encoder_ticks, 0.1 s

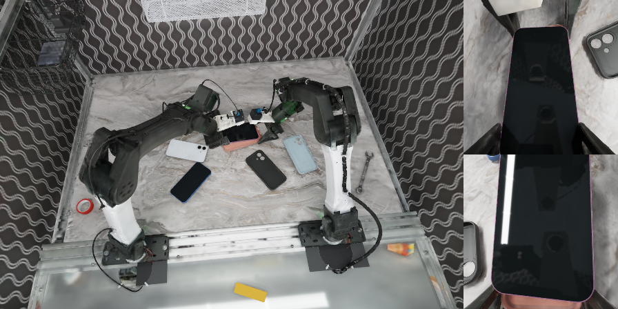R joints 10 133 94 -58 -48 -98, 381 -115 15, -20 72 -66, 97 26 -1, 75. L joints -36 108 77 -30 14 43, 349 5 81, 24 -46 -85, -97 -19 -17, 71. Camera -127 4 848, 46 -2 -89, -8 -100 -2
2157,3559,3123,1384,1498,928,75,1641,3275,2925,1706,2208,2534,71

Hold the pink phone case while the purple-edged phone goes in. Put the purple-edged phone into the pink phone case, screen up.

2157,3559,3123,1384,1498,928,35,1636,3321,2952,1706,2189,2532,68
